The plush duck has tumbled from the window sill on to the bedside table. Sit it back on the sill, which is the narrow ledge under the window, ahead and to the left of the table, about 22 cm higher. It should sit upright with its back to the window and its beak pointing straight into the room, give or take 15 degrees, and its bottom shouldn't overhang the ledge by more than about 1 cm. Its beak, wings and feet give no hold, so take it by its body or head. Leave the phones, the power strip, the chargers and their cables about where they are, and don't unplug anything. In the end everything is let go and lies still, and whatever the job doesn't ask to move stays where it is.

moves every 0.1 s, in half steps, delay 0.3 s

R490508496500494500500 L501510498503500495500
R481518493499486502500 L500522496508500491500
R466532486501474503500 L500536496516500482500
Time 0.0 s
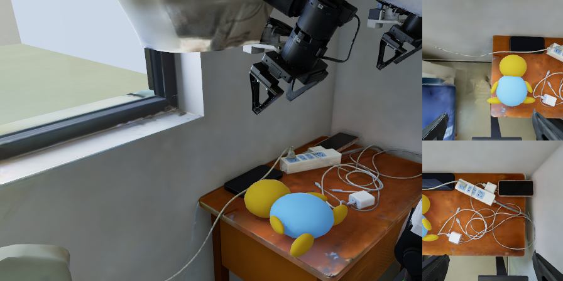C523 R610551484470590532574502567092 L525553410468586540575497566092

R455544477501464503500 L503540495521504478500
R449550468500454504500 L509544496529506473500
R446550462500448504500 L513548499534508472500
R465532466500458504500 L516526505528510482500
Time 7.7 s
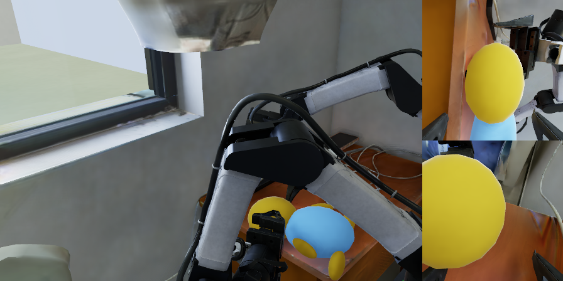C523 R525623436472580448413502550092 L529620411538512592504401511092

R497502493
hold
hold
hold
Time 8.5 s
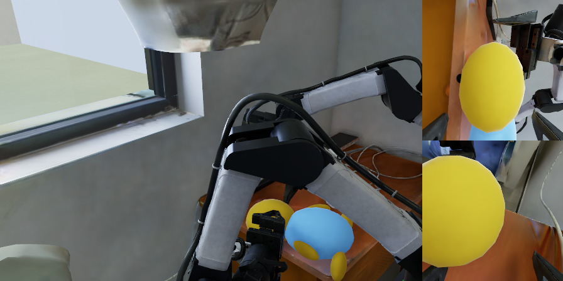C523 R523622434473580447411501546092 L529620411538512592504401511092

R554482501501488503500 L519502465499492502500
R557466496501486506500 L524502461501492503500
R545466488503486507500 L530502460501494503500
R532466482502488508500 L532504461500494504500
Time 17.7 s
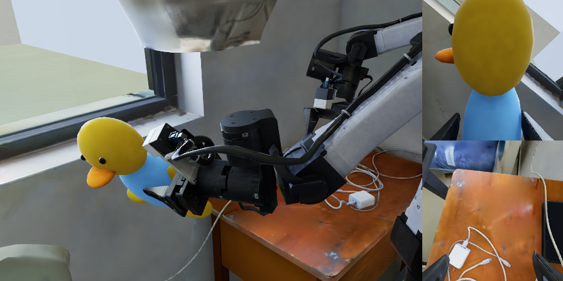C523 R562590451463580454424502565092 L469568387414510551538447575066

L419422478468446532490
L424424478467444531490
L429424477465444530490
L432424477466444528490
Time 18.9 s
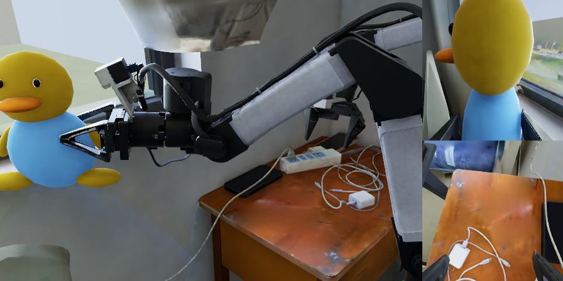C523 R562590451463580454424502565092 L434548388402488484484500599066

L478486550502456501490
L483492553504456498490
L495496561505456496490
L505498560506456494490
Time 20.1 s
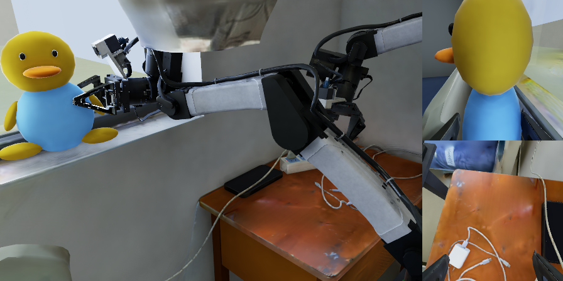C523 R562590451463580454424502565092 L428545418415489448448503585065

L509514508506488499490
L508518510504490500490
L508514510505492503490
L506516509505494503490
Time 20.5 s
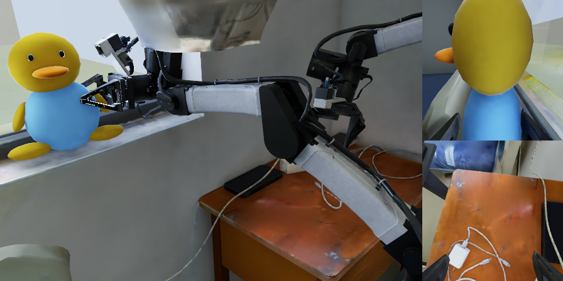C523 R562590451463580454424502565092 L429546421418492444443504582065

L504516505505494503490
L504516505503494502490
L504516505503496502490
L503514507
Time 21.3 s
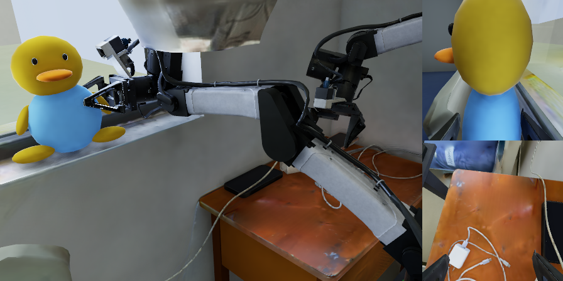C523 R562590451463580454424502565092 L430547422419492441441503581065

L501512506
L501510506
L500510504
L500508504
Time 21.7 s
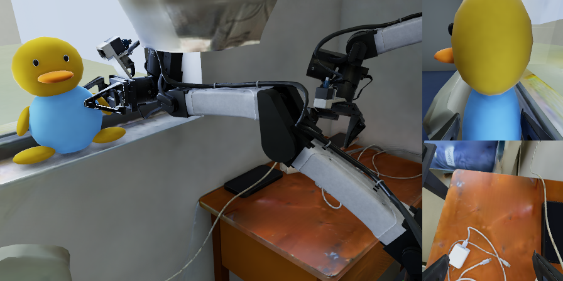C523 R562590451463580454424502565092 L430547422420492440440501580065

L500508504
L500508504
L500506504
L498506503
L499506502
L499506502
L499506502
L499506502
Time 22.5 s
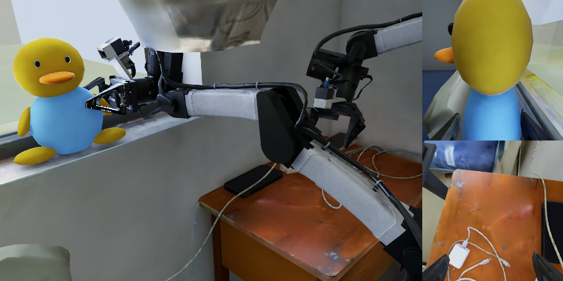C523 R562590451463580454424502565092 L430548422420492440440500580065

L499506502
L499504502
L499504502
L498504499
L500504500
L500504500
L500502500499500497528
L500500500501500498528
L507494504502502501522
L517478503507502507500
L532468508507506507500
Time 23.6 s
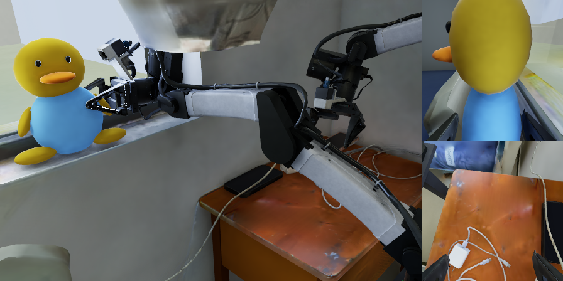C523 R562590451463580454424502565092 L430549423420493440440504580080

L545458514507508507500
L558458524504516505500
L562462529504522505500
L562468522504530505500
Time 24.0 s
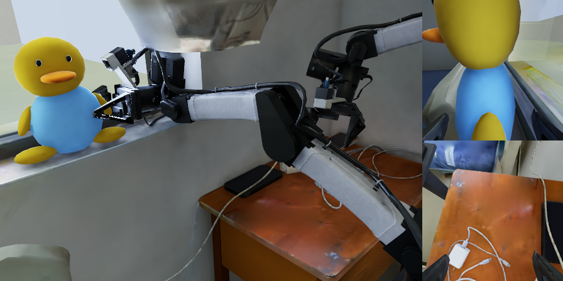C523 R562590451463580454424502565092 L432553426419494442442504581091

L558466513506538509500
L564450484513544513500
L568430460519548514500
L547428466519536514500
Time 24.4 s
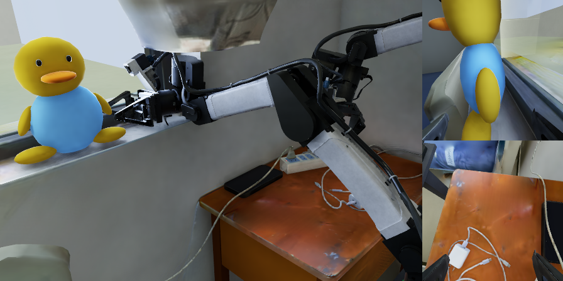C523 R562590451463580454424502565092 L441560433412496452452511587091

L540432466519532514500
L537442464519526514500
L540444459516524512500
L534436460518520513500
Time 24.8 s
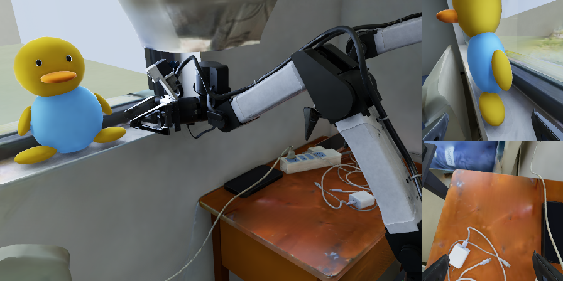C523 R562590451463580454424502565092 L451561431404497471470510595091

L523436463515514514500
L518436464515510514500
L516438463516508512500
L517438461514508511500
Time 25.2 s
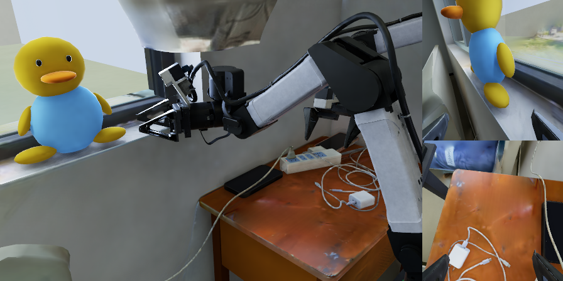C523 R562590451463580454424502565092 L457563429402498482482509598091

L517434461516508512500
L518432464517506515500
L518432464517506515500
L514434466515504514500
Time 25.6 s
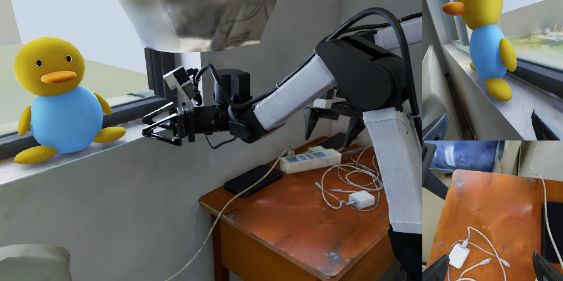C523 R562590451463580454424502565092 L459564427401499487487509599091

L510434469516502512500
L506432471515500514500
L505432473515500514500
L505434473515500514500
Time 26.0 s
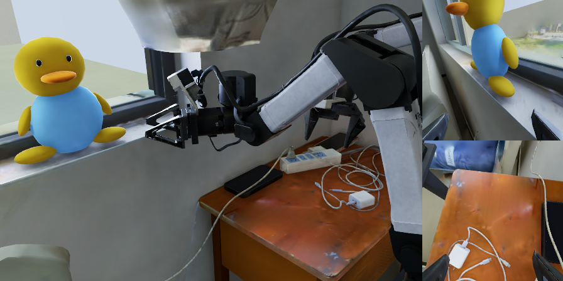C523 R562590451463580454424502565092 L461564425401499490490509599091

L506434471516500512500
L506440475514500511500
L505458484509500508500
L501484494
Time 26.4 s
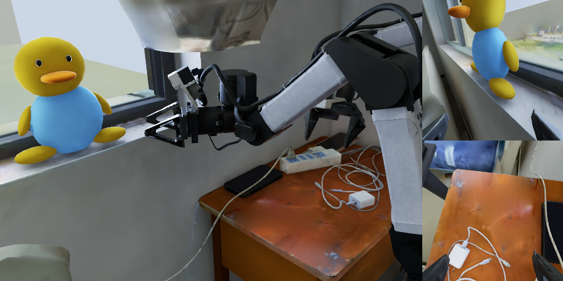C523 R562590451463580454424502565092 L461562424400497490490507599091

hold
hold
hold
hold
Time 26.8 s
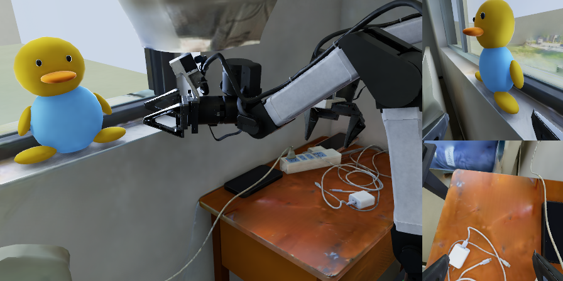C523 R562590451463580454424502565092 L462555422401493490490501600091

hold
hold
hold
hold
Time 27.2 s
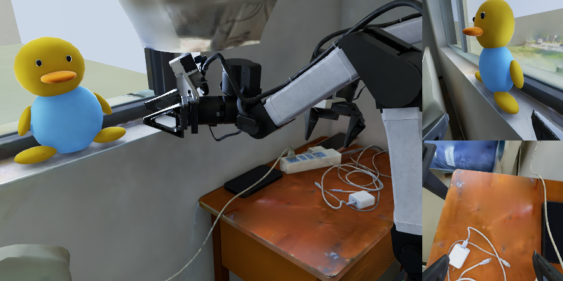C523 R562590451463580454424502565092 L462555422401493490490501600091

hold
hold
hold
hold
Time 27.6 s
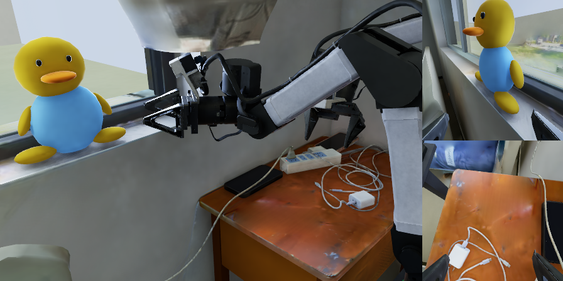C523 R562590451463580454424502565092 L462555422401493490490501600091

hold
hold
hold
hold
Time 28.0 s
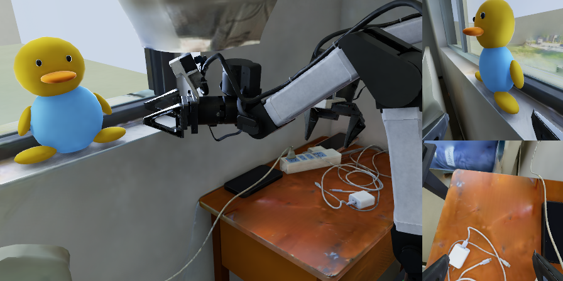C523 R562590451463580454424502565092 L462555422401493490490501600091

done
